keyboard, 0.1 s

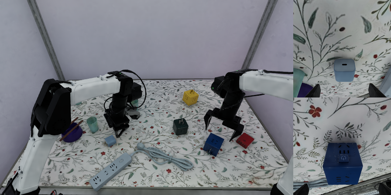R 284 560 421, -15 97 -21, 80 0 -60, 94. L -150 584 459, -23 96 -16, 58 0 -82, 65. Camera 650, -1 65 76, 100 2 0

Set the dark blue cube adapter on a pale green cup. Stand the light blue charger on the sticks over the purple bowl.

L> f2
